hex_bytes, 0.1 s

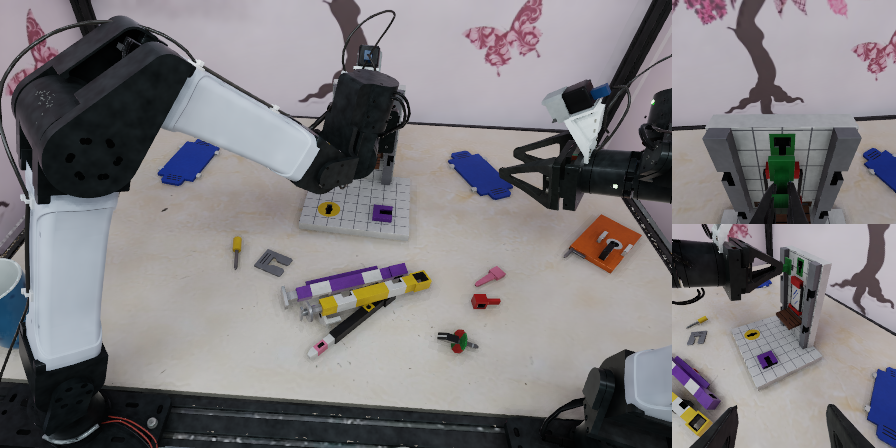R 265 349 497, -76 31 57, 59 -1 80, 59. L 58 346 634, 14 17 98, 99 0 -14, 10. Camera 543, 2 69 72, 100 -3 0

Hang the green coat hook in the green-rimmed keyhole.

7FB7FE8048008008005E180D8058107FB81C800FFF
